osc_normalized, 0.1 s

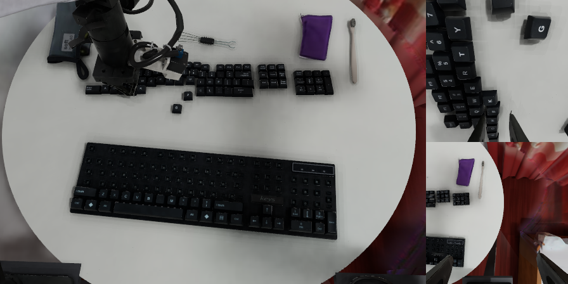R 280 -354 295, 45 2 -89, -1 -100 -3, 92. L 370 163 34, -2 1 -100, -100 1 2, 25. Camera 26 -13 535, 42 3 -91, 3 -100 -2

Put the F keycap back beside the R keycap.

[0.000, 0.000, 0.000, 0.000, 0.000, 0.000, -1.00, 0.000, 0.003, -0.003, 0.000, 0.000, 0.000, 0.47]
